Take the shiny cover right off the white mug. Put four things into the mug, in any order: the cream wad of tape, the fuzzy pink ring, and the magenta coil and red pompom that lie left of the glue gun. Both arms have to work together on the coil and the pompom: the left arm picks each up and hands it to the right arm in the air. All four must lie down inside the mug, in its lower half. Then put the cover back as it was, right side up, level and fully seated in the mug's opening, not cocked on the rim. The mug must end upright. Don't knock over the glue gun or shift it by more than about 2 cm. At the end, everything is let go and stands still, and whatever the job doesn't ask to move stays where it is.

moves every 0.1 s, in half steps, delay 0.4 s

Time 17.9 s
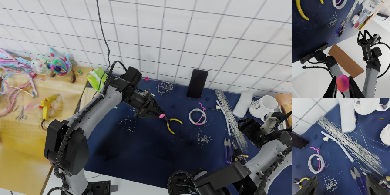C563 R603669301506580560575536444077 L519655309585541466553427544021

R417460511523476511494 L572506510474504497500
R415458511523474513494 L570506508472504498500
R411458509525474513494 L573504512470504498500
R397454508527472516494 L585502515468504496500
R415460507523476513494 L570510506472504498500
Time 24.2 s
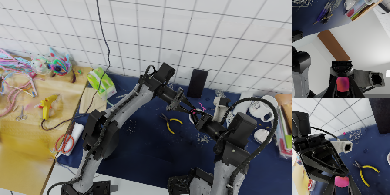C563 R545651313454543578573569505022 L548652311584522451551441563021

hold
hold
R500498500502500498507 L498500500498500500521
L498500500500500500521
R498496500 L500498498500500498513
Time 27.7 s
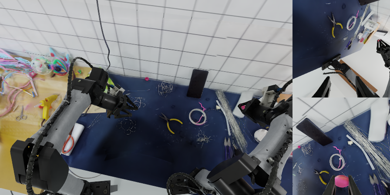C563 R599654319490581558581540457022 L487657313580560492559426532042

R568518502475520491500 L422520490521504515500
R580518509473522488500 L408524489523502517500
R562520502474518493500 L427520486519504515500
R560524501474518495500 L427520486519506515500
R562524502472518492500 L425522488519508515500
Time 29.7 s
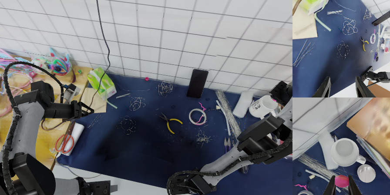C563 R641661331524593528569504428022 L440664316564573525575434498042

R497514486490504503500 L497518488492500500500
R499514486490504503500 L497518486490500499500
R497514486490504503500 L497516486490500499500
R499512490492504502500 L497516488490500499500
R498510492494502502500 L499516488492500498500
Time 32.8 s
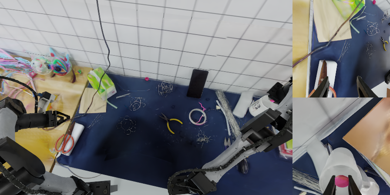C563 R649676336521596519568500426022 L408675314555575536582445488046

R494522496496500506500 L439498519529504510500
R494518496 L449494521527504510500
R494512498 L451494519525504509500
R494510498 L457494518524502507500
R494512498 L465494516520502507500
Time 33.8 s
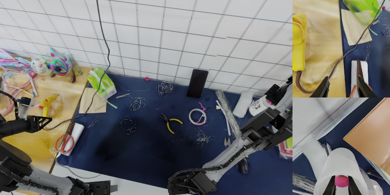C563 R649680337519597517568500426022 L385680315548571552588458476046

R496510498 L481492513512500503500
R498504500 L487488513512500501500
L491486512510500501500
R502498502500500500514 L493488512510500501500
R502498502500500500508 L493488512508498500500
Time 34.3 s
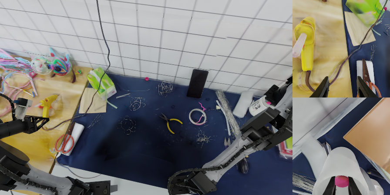C563 R648681336517597516568500426022 L382681315547570555588461474046

L493488512508498500500
R502494500 L493490510506498498500
R502494498 L496492506
R502492498 L498496504
R502492498
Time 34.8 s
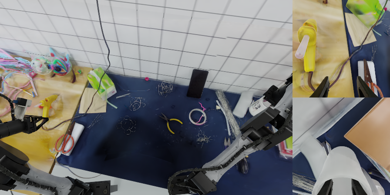C563 R648682336517597516568500426030 L381681316547568556588462473046

R502494498
hold
hold
hold
hold
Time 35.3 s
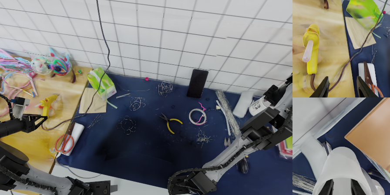C563 R648681336517597516568500426030 L380679317546567558589462473046

R498470498504500494500 L472508500508500506500
R498442500509500490500 L442516503515502511500
R498432498511500489500 L436518504517502513500
R490408499515500491500 L427520508519504519500
R476394497518500495500 L429520512521508523500
R466392496520500499500 L419522517525510525500
R470410496518500501500 L437518510521508521500
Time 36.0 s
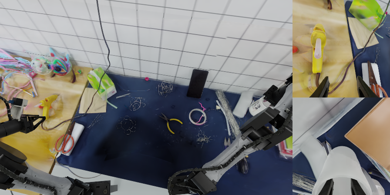C563 R648681336517597516568500426030 L376681317545566560589464473046

R450432501518498503500 L441526515517512523500
R428454504520496505500 L443530523514516527500
R408468503522496509500 L430536534516518533500
R435464516522496501500 L453530523513514525500
R442462533524494493500 L478528537509512521500
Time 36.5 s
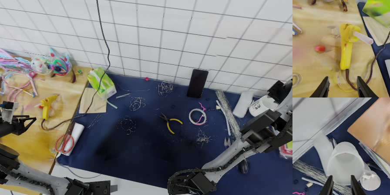C563 R644669336517596523568505427030 L361687319539564567592477468046

R440472539523492489500 L495524554505510518500
R420484533521492491500 L500526574505510518500
R442474533519494489500 L504522564503508514500
R448468535521494485500 L504516540499504510500
R448470537521494483500 L495508514498500508500
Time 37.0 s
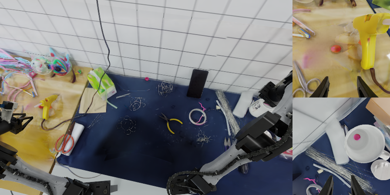C563 R630668334511596527568513428030 L352693324536564568592491461046

R430480532519492483500 L490506501498498506500
R446476531517494483500 L492506500498500506500
R452474533517494481505 L492506498
R452474533517496479505 L494506498
R438482532517494477500 L496504498
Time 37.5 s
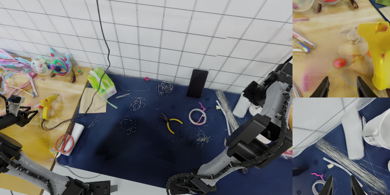C563 R612670338510594532574515434030 L353696334536563569590497456046

R452478527515496481500 L498504500
R452474529517496481500
R452474531519498481500
R438480530519496479500
R450478529517496483500
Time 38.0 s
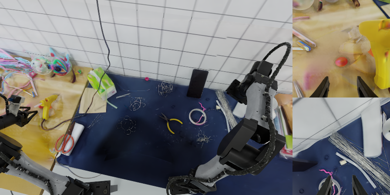C563 R597671343514592536580512441034 L353696333534565568590498457046

R452476529519498485500
R450478529521498485500
R436484526521498485500
R448480525519498487500
R450478527521498487505
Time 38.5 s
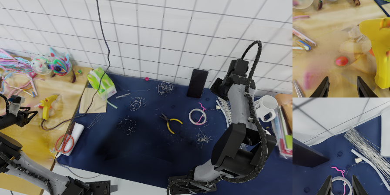C563 R585672348517589541584509446034 L353697333534565568590498457046

R450478527521500487505
R436484526521498487500
R448480525521498491500
R450480525521498491500
R448480525523498491500
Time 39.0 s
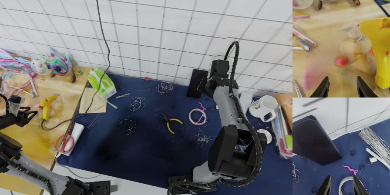C563 R572674351520587545587506450039 L353697333534565568590498456046

R434482528523498489500
R447482523520498493500
R448482525520498493500
R446490527521498491500
R434496528521498491500
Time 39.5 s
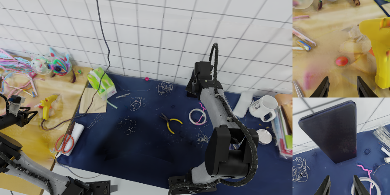C563 R558676354520584551590505457039 L353697333534565568590498456046

R444500525518498493500
R448506525518498493505
R446508525519500491505
R434508530521498489500
R444504525519498491500
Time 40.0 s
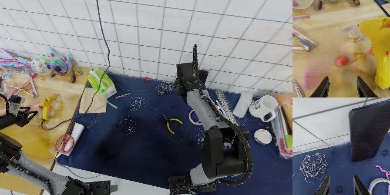C563 R543675358518579559593505464039 L353697333534565568590498456046

R446502527518498493500
R446498531522498493500
R432502534523496491500
R444498529520498493500
R442494533524498493500
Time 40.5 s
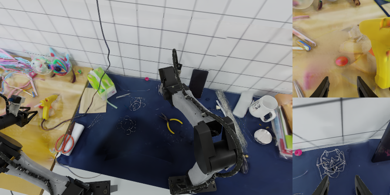C563 R531679360518575563595503469043 L353697333534565568590498456046

R442488541528498496500
R427490546530496494500
R440486539526496496500
R442490539526496496500
R443492545528496496500
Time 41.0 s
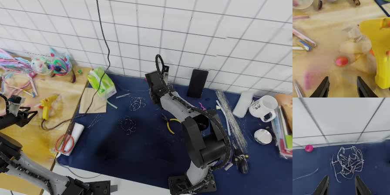C563 R519684363518571568597499475043 L353697333534565568590498456046

R435500548530496494500
R444498539526496496500
R464496540522498497500
R483492547520500499500
R489492549520502499500
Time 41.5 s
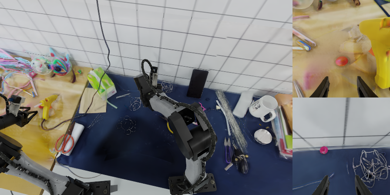C563 R506690368516564575598498481043 L353697333534565568590498456046

R493498544518502499500
R498496538516502499500
R500492534514502499500
R502486534514504501500
R502486534514504501500
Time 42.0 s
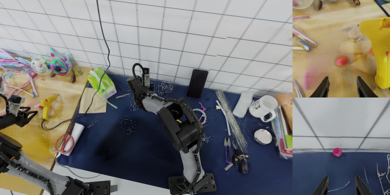C563 R500694372514560578599497484043 L353697333534565568590498456046

R502490532514504501500
R502494528512502501500
R505490524512502499500
R505484522512504501500
R503480520512504501500
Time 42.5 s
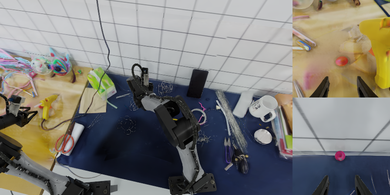C563 R498697375514559580599497485043 L353697333534565568590498456046

R503480520512504501500
R505480518510504501500
R505482516510504501500
R505484514508504500500
R505490510506502500500
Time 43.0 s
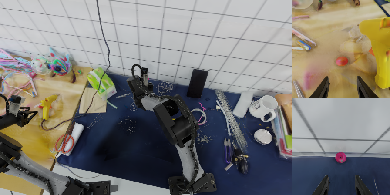C563 R498698376514558580599496485043 L353697333534565568590498456047

R502494506
hold
hold
hold
hold
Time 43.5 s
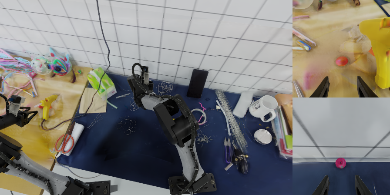C563 R499696378515555582599497484043 L353697333534565568590498456047

R499512514504500498500 L505510514
R501522526506500498500 L508520527500502500500
R502522526506500498500 L507522524
R505520524508500498500 L512522529498504498500
R503508524510500501500 L512516527
R501502526510500501500 L509512525
R501502522510500501500 L509510519498502500500
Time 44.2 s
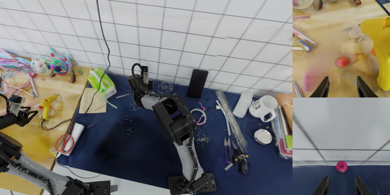C563 R499699381516554583599496484043 L353699335535565568590498456047

R501500514506500500500 L505508512
R501502512 L505510512
R499504514 L507510512
R501506516 L509512515
R501508510 L507512512
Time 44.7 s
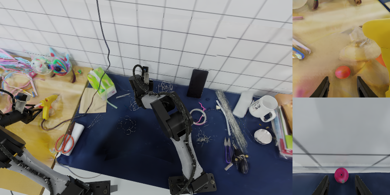C563 R500702385516550585599496483043 L355701339536565567589498454047

R502506506 L506512508
R500506504 L506512506
R500506502 L504510504
R500506500 L504508502
R500508500 L504508500
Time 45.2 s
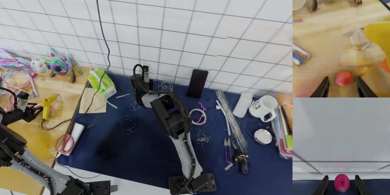C563 R500703387517549586598497483043 L356702341537564567588499453047

R500506500 L504508500
R500508498 L504508500
R498506498 L504508500
R498506498 L502508498
R498506498 L500506498
R498506498 L500506496
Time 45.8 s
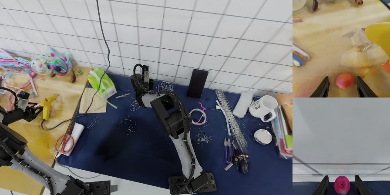C563 R500703388517548586598497483043 L356702342537564567588498453047

R498506498 L500506496
R498506498 L500506496
R498506498 L500506496
R498506498 L500506496
R500506498 L500506496
R498506498 L500506496
R500506496 L500506496
R500506496 L500504496
R500506496 L500504496
R500506498 L500504496
R500506498 L500504496
R500506498 L500504496
R500504498 L502504496
R500504496 L500504496
R500504498 L500504496
R500504498 L500504496
R500504498 L500504496
R500504496500500500495 L500502498498500500495
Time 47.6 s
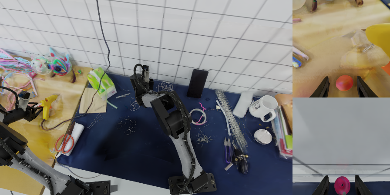C563 R500703388516548586599497483043 L356703342537564567589498453047

R500504498500500500495 L500502498498500500495
R502504496500500500495 L502502496498498498495
R504504496498500498495 L504504496498500498495
R504504496498500498495 L504502496498500498495
R504504496498502498495 L504502494498500498495
R504504496498502498495 L504502494498500498495
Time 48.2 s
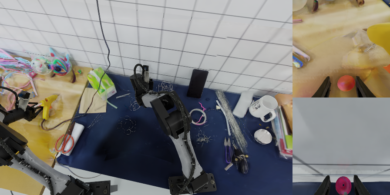C563 R500703388515548586599498484039 L355703343536564568589500454042

R504504496498502498495 L504502494498500498495
R504504496498502498495 L504502496498500498495
R504504496498502498495 L504502496498500498495
R504504496498502498495 L504502494496500498495
R504504496498502498495 L504502494496500498495
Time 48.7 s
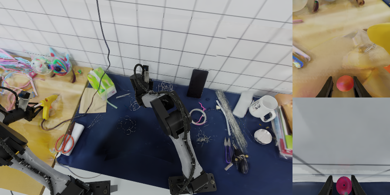C563 R499703388515548586599498484029 L355703343536564568589500454033

R504504496498502498495 L504502494496500498495
R504504496498500498495 L504502494496500498495
R504504498498500498495 L504502496498500496495
R504504498 L504502496498500496495
R504504498 L506502494498500496495
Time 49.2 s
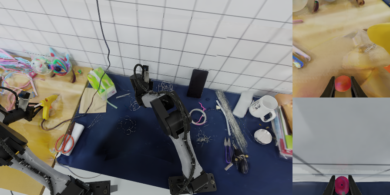C563 R499703388515548586599498484020 L355703343536564568589500454025

R504504498 L504502494
R504504498 L504502494
R504504498 L506502494
R499474480500500498495 L496476474496500498508
R496444462500500500495 L483448453
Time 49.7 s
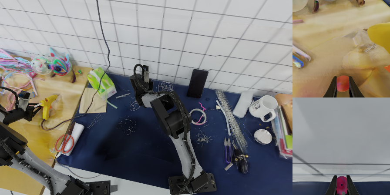C563 R499703388515548586599498484017 L355703343535564568589500454020

R501422448498502500495 L482434431496498492500
R503402450500502504508 L475422418501496490500
R498380460507502510500 L473408420509494490500
R489382485515502515500 L477410455514498499500
R504374502519506519500 L495404476518498497500
R522376509519508521500 L509400486520496493500
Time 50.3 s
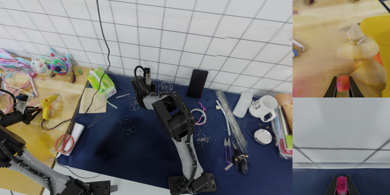C563 R504702379520555581598490483016 L355702333540567563589489456020

R542376502515510521500 L519396483521492487500
R531384512519508523500 L514406493523494489500
R535388514519508525500 L518408493519492487500
R537398510515506525500 L530408498515490485500
R548400503511508525500 L546404497513488481500
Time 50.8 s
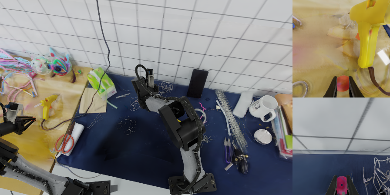C563 R509695371523560577597487481016 L356698322544565561589477460020

R531400512517506523500 L530408504515488487500
R529404512517506523500 L535410512511490489500
R534412506515504523500 L549414517507492488500
R548414501513506523500 L567414516501494484500
R540412508517506521500 L555418521505496490500
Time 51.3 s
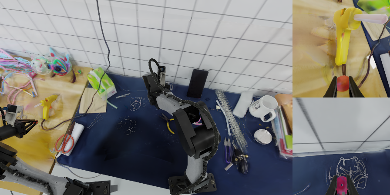C563 R523688368527564571596489473016 L365692316551561561586463466020

R537412510519506521500 L557426523500496494500
R536416508517506521500 L563434520496496494500
R548420503515506521500 L575438518492498494500
R539418510517506519500 L555442519496498500500
R539420510517506519500 L555446517496498502500
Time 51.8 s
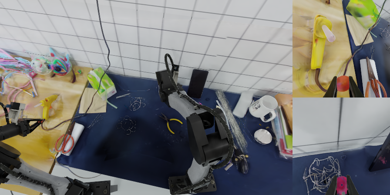C563 R537684363530570564594491466016 L378684315556560557582450472020

R542424508517504517500 L561450516492498502500
R550422507515504517500 L573452514490498501500
R541420512519504515500 L557452519496498504500
R541422512519502515500 L555456517496498504500
R543422513519502515500 L557460517496496504500
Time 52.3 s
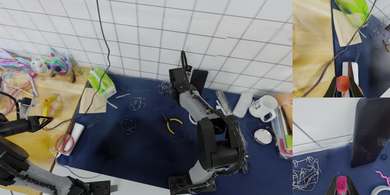C563 R549683358531577556591492460016 L393680314561564547578441480020

R553420513517504513500 L571462516492498504500
R545418519521504511500 L557460519498498506500
R543414522522502509500 L555458521500496506500
R547406527523502509500 L559460519498494504500
R561400528523502509500 L571460516496496504500
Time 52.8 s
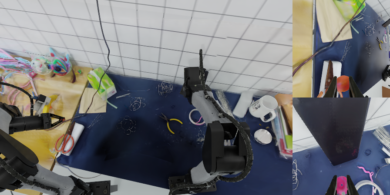C563 R563682352531583547588494453016 L409678313564569534576436487020

R552402531526502507500 L559460521502498504500
R550406529526500505500 L559460521502496502500
R551410525524500505500 L563462520500494498500
R563408524522502505500 L575460518496494496500
R556410529524502503500 L565460522502494496500
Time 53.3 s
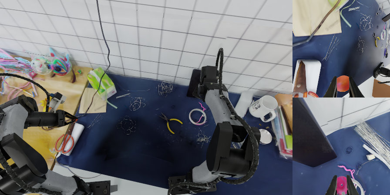C563 R577681347530587539584494446016 L424675312564573522576435494020

R556416529524502503500 L565458522500494494500
R559428523520500503500 L569458520498492492500
R569432522516502505500 L581454521497494490500
R561436526518502501500 L569456520503494490500
R559436525516500501500 L569452522501494486500
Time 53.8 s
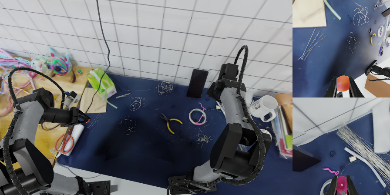C563 R588676343529589534581496441016 L438674311565575513575434502020

R561438522516500501500 L577450522499492484500
R575434522516502501500 L591446523497494480500
R567436522518502499500 L581446527503494480500
R565438520516500499500 L578442531501494478500
R567440520514500499500 L582440533499492476500
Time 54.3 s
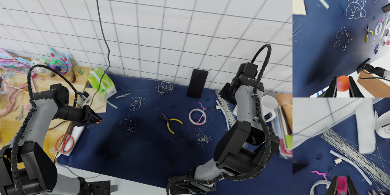C563 R599674339527592528578497437016 L450673309566575503574434511020

R581438519514502499500 L594438533496494474500
R569442520516502497500 L584446529498496474500
R567444516514502497500 L584448529496494474500
R569442516514500497500 L588446529494494474500
R581440517514502497500 L598442530492496471500
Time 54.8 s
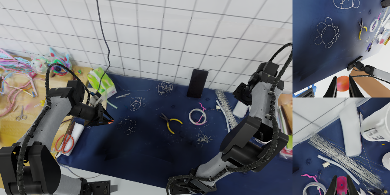C563 R614672335524595522574497432016 L466669307570571493570432521020

R571444514516502495500 L588444529496498472500
R561448512514502495500 L578448529496496474500
R549450515514500493500 L569448528498496474500
R549448523516498493500 L567448528499496476500
R545450523519498491500 L561448526503498476500
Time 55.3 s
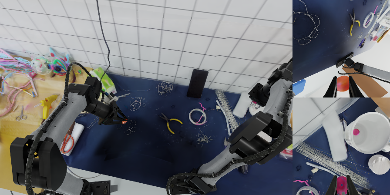C563 R627670332522596518570497429016 L480667307574565484567432530020

R543450522519498491500 L553450525505498476500
R537450524519498489500 L547452527507498476500
R534450530521498489500 L545452527507500476500
R532452530521498489500 L543452526509500478500
R534452530521498489500 L543452524509500478500
